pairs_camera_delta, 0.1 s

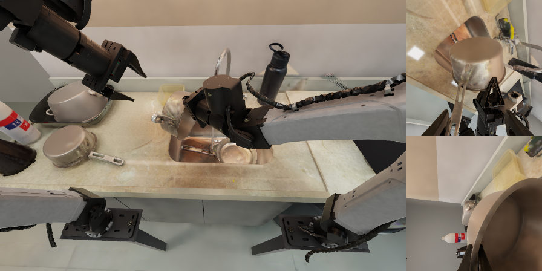R -50 -107 501, -60 -43 68, 39 59 71, 8. L -163 -118 397, 40 22 89, 47 -88 0, 61. Camera 712, -2 -62 -79

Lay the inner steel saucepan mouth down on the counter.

R: position x=-7 y=-38 z=-27 rotation rx=+6.3 ry=-7.5 rz=+4.3 grip=-8 | L: position x=+9 y=-7 z=-4 rotation rx=+0.4 ry=+2.6 rz=-0.7 grip=+1
